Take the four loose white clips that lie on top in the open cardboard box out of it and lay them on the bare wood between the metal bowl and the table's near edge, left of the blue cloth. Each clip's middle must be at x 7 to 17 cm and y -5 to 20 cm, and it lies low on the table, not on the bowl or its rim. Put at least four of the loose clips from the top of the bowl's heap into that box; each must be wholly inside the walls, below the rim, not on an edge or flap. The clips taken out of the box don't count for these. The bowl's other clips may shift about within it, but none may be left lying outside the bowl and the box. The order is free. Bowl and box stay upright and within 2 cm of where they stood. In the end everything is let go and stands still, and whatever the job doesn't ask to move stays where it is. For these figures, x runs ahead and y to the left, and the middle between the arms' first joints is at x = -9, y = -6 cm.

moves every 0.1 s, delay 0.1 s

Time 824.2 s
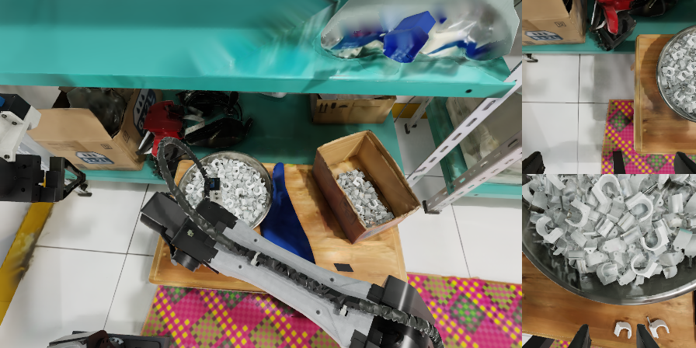C563 R469648288490595529599510503035 L409601302505589546600498494093

R520499519499513497500
R518500517499510497500
R514500513499508497500
R512503510499505497500
R512506507499504496500
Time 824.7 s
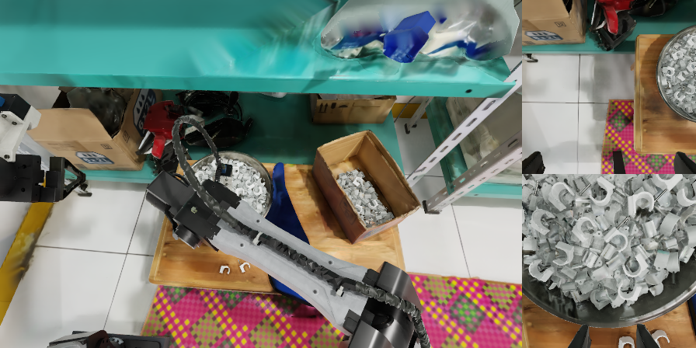C563 R472647295493595530599511489035 L409601302505589546600498494093

R512508507499504496500
R512510508499504496500
R511509509499503496500
R510506508499503496500
R509503507500502497500
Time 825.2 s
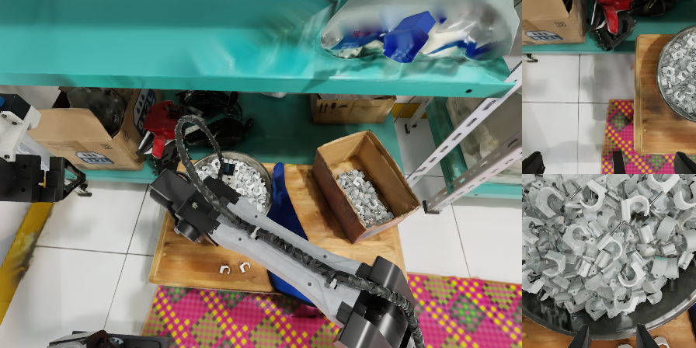C563 R473650297495596529599509487035 L409601302505589546600498494093

R510501504500502497500
R511501503500502497500
R511501503500502497500
R511501503500502497500
R510501502499502497500
R508501500
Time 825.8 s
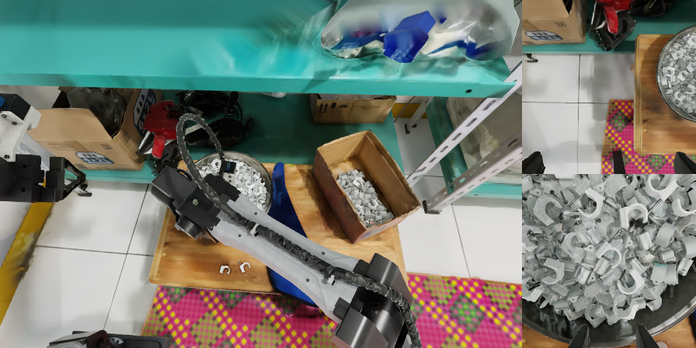C563 R473650298496595529599508485035 L409601302505589546600498494093

R505501499
R502501499
hold
hold
hold
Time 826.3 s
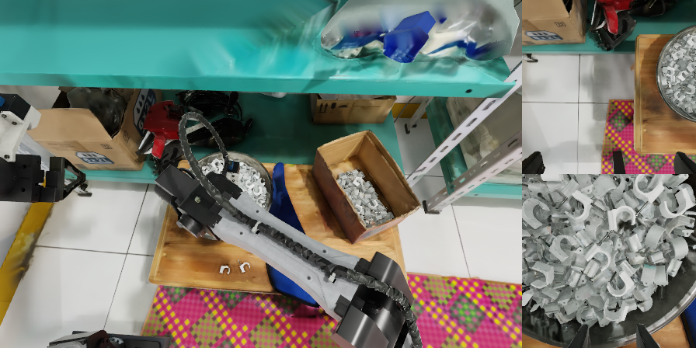C563 R475650298499596529599506484035 L409601302505589546600498494093

R500507499499500499500
R501513499499500498500
R501517499498500497500
R500520500498500497500
R499518501498500497500
R498515501
R498513501499500499500
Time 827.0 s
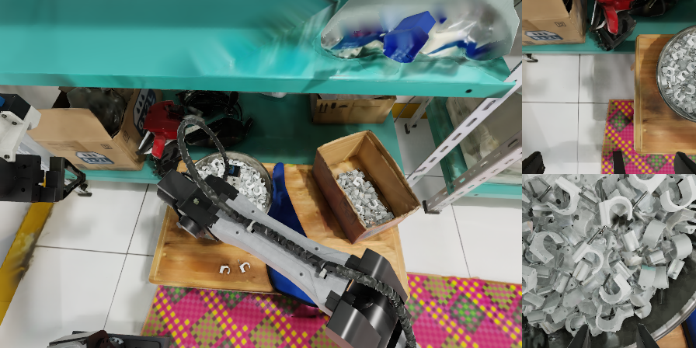C563 R476655298502596526599502484035 L409601302505589546600498494093

R498512501499500499500
R498512501
R498511501
R498509501
R497507501
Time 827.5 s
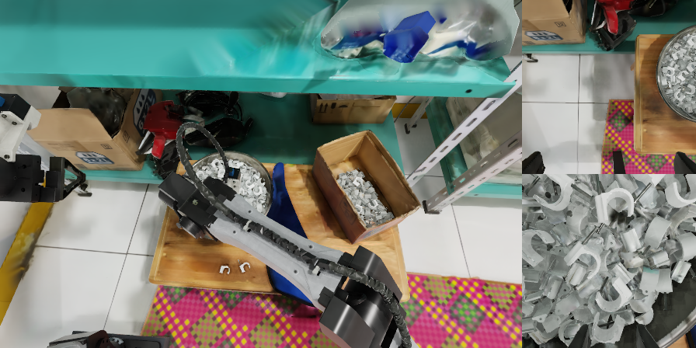C563 R476658297504597525599500484035 L409601302505589546600498494093

R498506501
R498506501
R498506501
R498506501
R499504501
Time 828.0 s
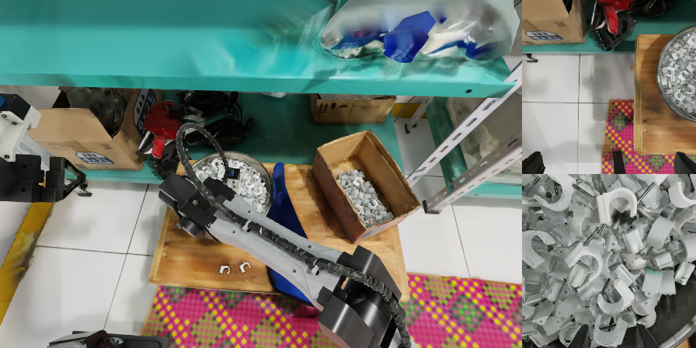C563 R476659298504597525599501484035 L409601302505589546600498494093

R499502500
hold
hold
R500499500500499500477
R500499500500500500477
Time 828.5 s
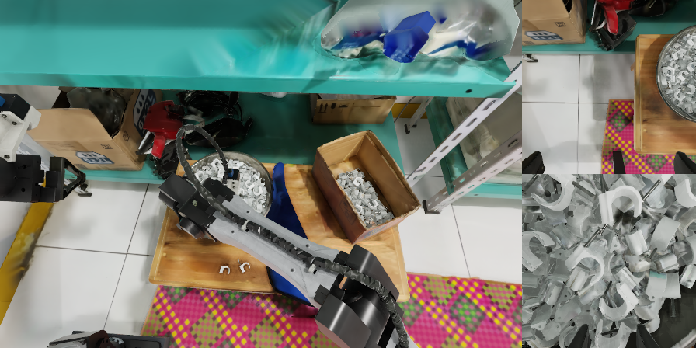C563 R476660298504597525599500484030 L409601302505589546600498494093

R500499500500499500488
R500499500500499500490
R500499500500500500490
R500499500500500500490
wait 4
R500491500501500501490
R500483500502500503490
R501467500503498504490
R502452501505496505490
R515447504506493504490
R527445509508491504490
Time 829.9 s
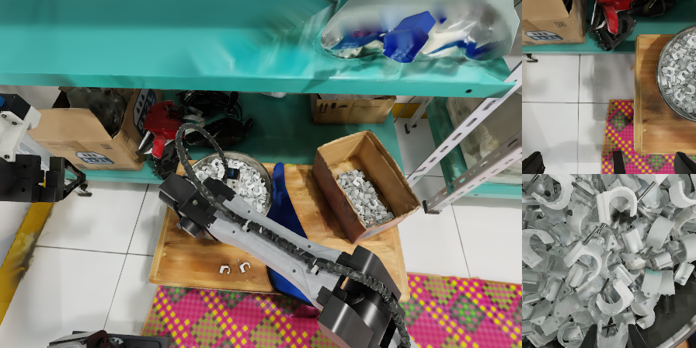C563 R476657298503597526599501486023 L409601302505589546600498494093

R538452512508490502490
R528468511507492502490
R525476512507491501490
R526480511507489501490
R534477512507488501490
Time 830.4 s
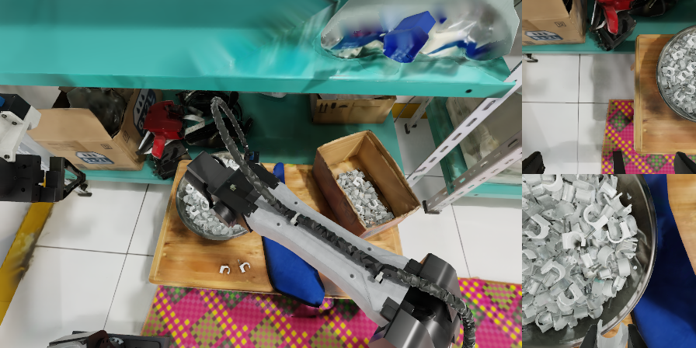C563 R490646301501596530600501494023 L409601302505589546600498494093

R527473513508490503490
R526471515509490504490
R526474513509488504490
R532476512508487502490
R524477511507489503490
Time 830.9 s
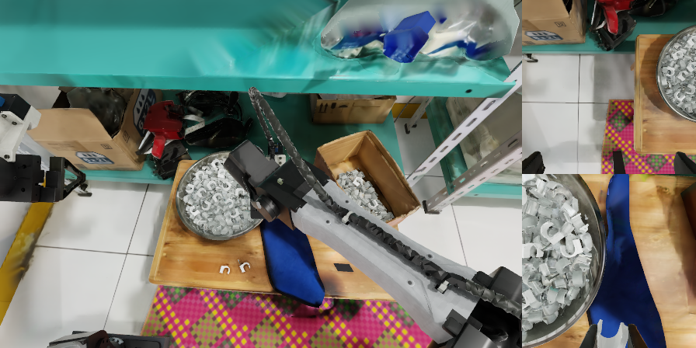C563 R505643304500594534600498504023 L409601302505589546600498494093

R522476512507489504490
R524477511507487504490
R530478511507486503490
R524478511507489503490
R522478511508488503490
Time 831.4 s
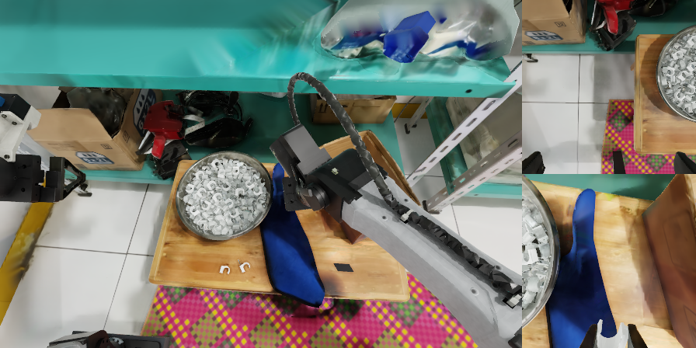C563 R520639309498593537599497512023 L409601302505589546600498494093

R523481511508486503490
R530482510508485503490
R524481511508488503490
R522481512509487503490
R522483512509485503490
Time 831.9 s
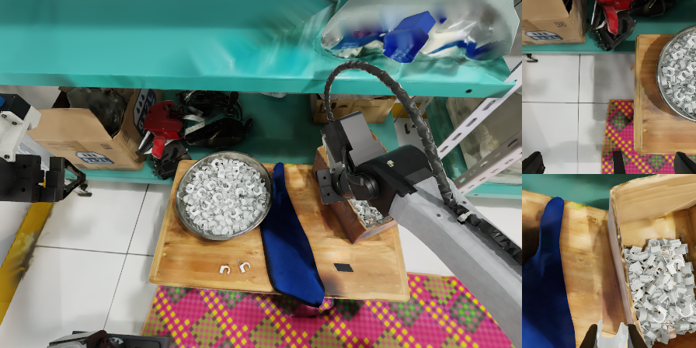C563 R535636313496592540598495521023 L409601302505589546600498494093

R528485512509484503490
R523484511509487503490
R519490512508488503490
R519497512507489503490
R524503513505490503490
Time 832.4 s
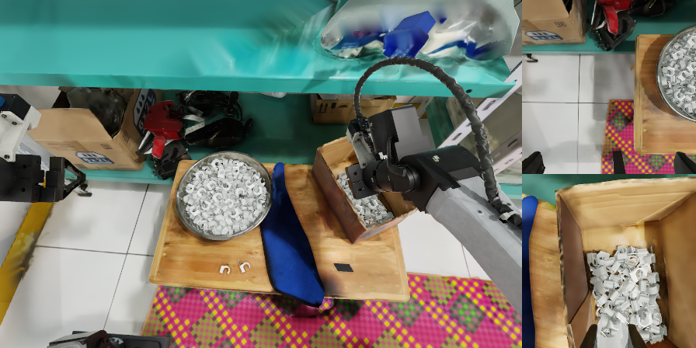C563 R548637316493591542595494530023 L409601302505589546600498494093

R518499511505493502490
R505510509501493502490
R495525507496494502490
R493538505492496502490
R493532503493497502490
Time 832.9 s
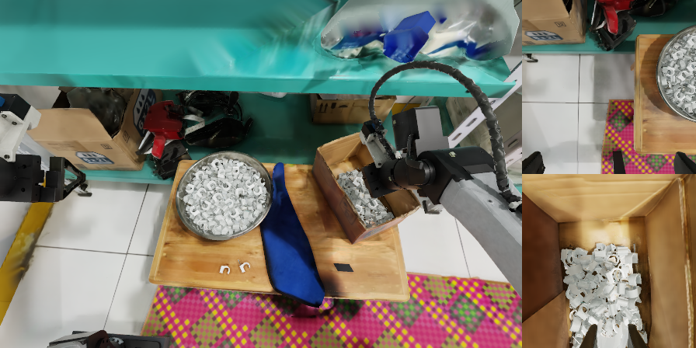C563 R557643319492592538594494534023 L409601302505589546600498494093

R493526503494497503490
R493519504496497503490
R492519505496497503490
R493517505497498503490
R493511506499498503490
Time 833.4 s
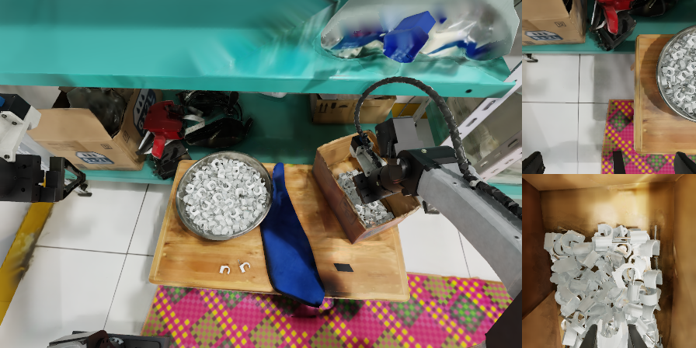C563 R557656318493596526594497535023 L409601302505589546600498494093

R493507507500498503490
R493505507501498504490
R493504507501498503490
R493503507501498503490
R493504506500498503490
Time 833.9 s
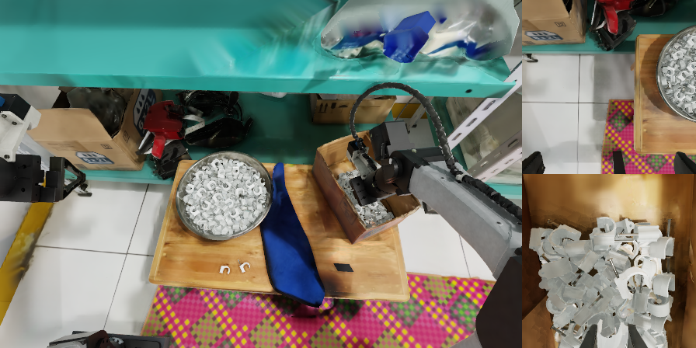C563 R557661317494598521594498535023 L409601302505589546600498494093

R493504506500498503490
R493501507501498504490
R493497508502498504490
R493497507502498504490
R493497507502498503490
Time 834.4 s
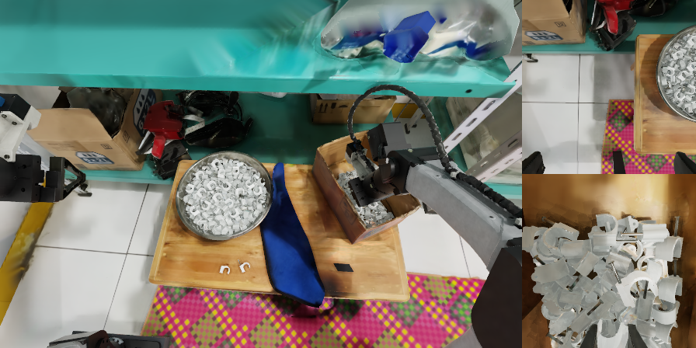C563 R557664317494598519594499535023 L409601302505589546600498494093

R493497506502498503490
R493497506502498503490
R494497505502499503490
R495497504502499503490
R497497503
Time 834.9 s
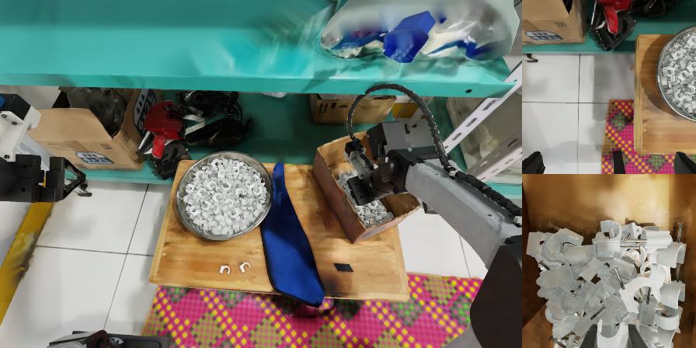C563 R556664318492598520593501536023 L409601302505589546600498494093

R498498502
R499498502
R500498501
hold
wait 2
R501499500500500499514
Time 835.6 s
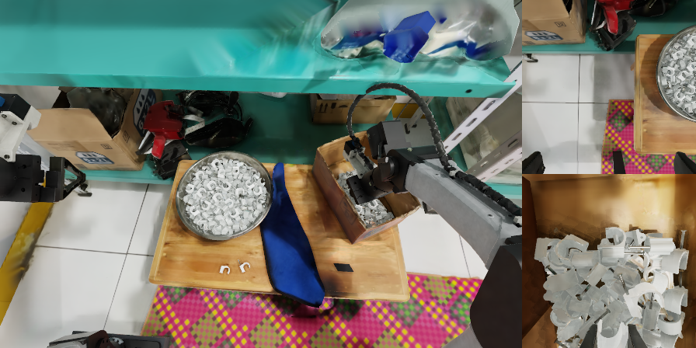C563 R555663319490597521593502536023 L409601302505589546600498494093

R501499500500500499513
R501499500500500499510
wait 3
R501492499502500500500
R501484500504500500500
R500472497503496502500
R499460493502491503500
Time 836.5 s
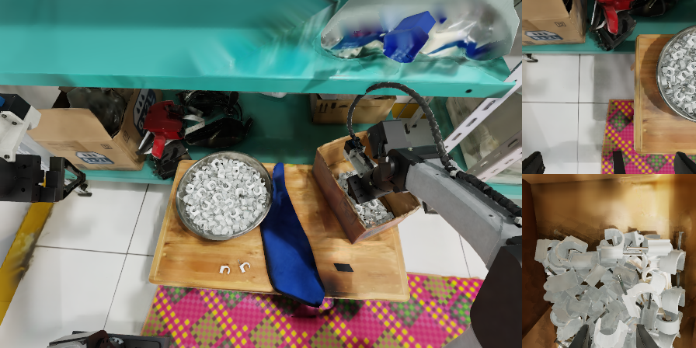C563 R555662319490597521593501537034 L409601302505589546600498494093

R498464485501489504500
R497476478499490504500
R497489472496491504500
R496499471495492503500
R497502476495494503500
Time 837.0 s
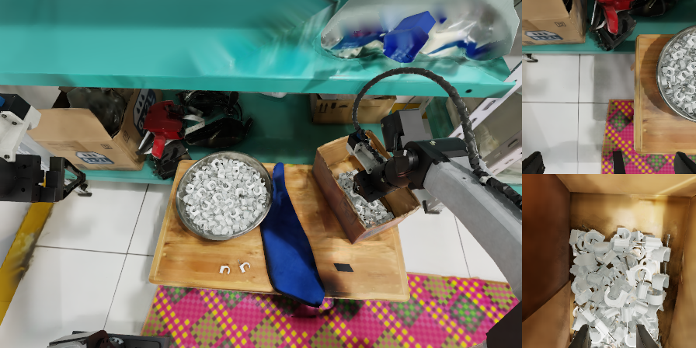C563 R554651316486596523588502547034 L409601302505589546600498494093

R498504479496496503500
R498504484497497503500
R499505484497497502500
R499505485497497502500
R498505485497498503500
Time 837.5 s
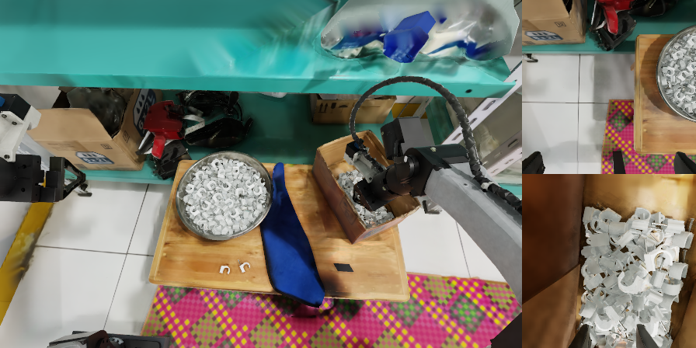C563 R554654311484597518586505551034 L409601302505589546600498494093

R498504487498498503500
R499502489499499503500
R499500492
R499498494
R499498495
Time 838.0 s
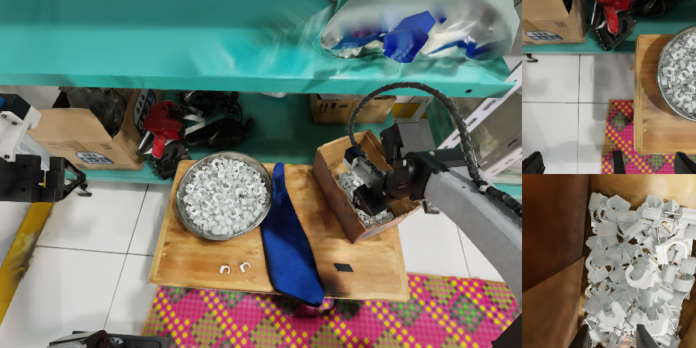C563 R554655309483597516585506553034 L409601302505589546600498494093

R499499495
R499499496
R499499497
hold
hold
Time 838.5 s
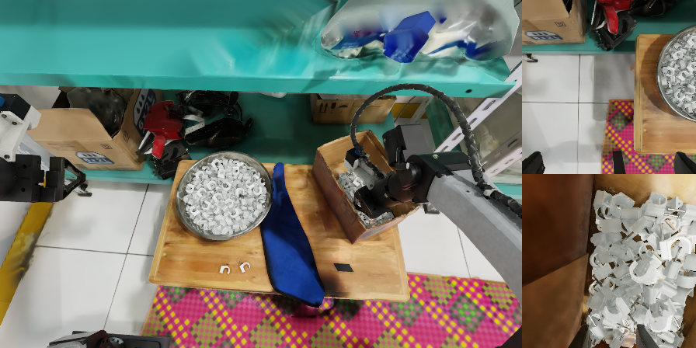C563 R554654308481597516585508553034 L409601302505589546600498494093

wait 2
R503498501500504498500
R505496501500508496500
R507495502499512495500
R509495503499515493500
R511495504499516493500
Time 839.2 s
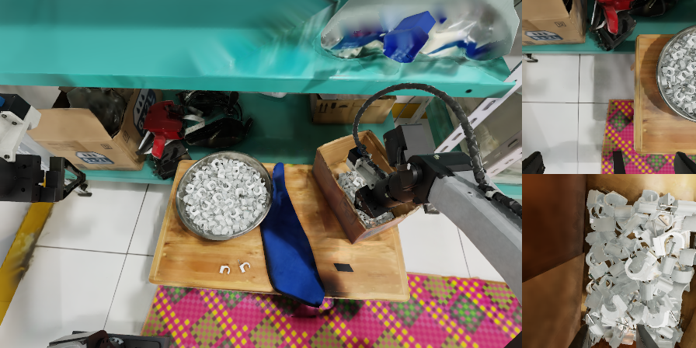C563 R555654308484597517588506548034 L409601302505589546600498494093

R512495505499517493500
R511495505500516493500
R510495505499516492500
R510496505499516492500
R510496506499516492500
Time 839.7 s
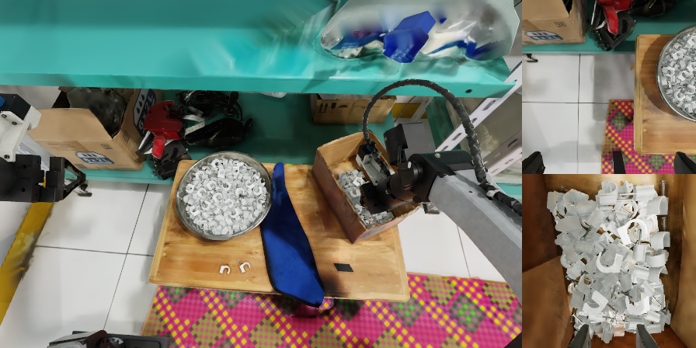C563 R559653309493598519595501531035 L409601302505589546600498494093

R510500505499517492500
R511502504498517492500
R510504504498516492500
R510505504498516492500
R510507504497514492500
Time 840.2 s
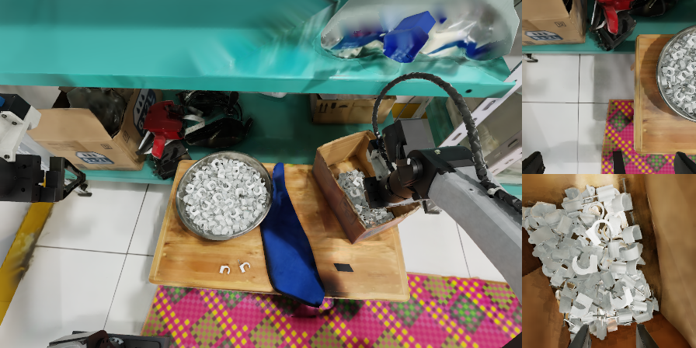C563 R562652310502598520599495514035 L409601302505589546600498494093

R509508504497511493500
R509509504496509494500
R507508503497507495500
R505506503497505496500
R504505503498504496500
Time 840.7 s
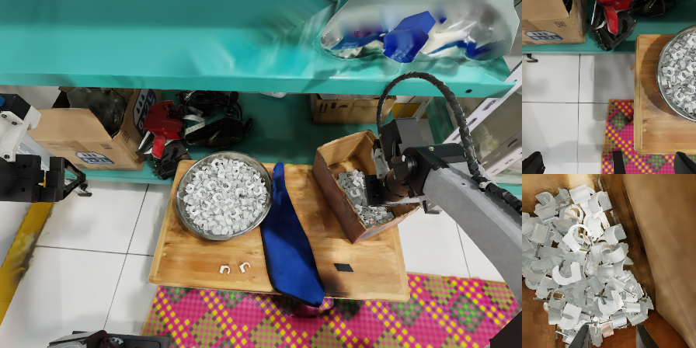C563 R564654311507598518600492504035 L409601302505589546600498494093

R504504503498503496500
R504504503498502496500
R503504503498502496500
R503504502498502497500
R501502500
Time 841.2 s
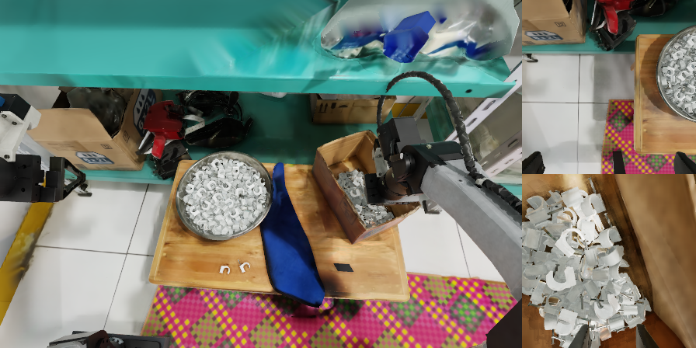C563 R565654312510598517599490501035 L409601302505589546600498494093

hold
hold
hold
hold
hold
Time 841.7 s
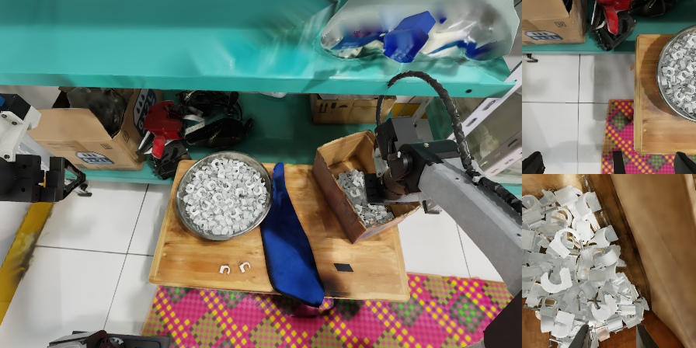C563 R565655312511598516599488500035 L409601302505589546600498494093

hold
R498498500500495502500
R497496499500491503500
R495495499499487504500
R493494498499485505500
R492493497499484506500
R491494497499484507500
R491493497499484507500
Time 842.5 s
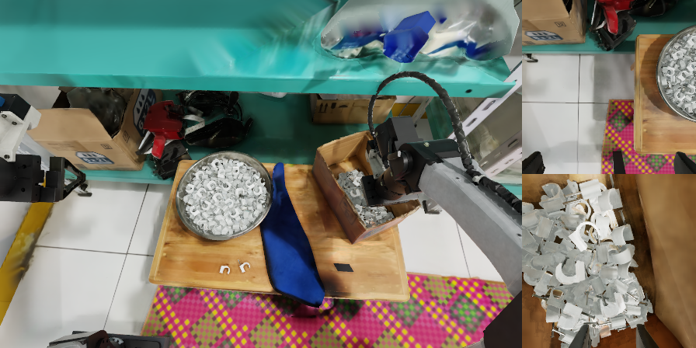C563 R563655311507599514599491515035 L409601302505589546600498494093

R491493497500484507500
R492493497500484507500
R492494496500483507500
R492494496500483507500
R492494496500483507500
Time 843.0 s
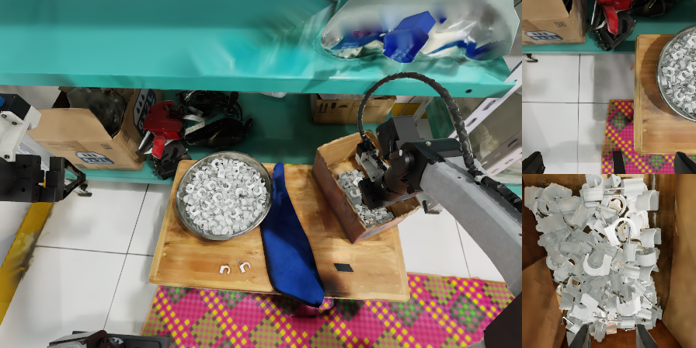C563 R560654310499599512595497532035 L409601302505589546600498494093

R492494496500484508500
R492494496500484508500
R491494497500484508500
R491495496500483508500
R491498496499486508500
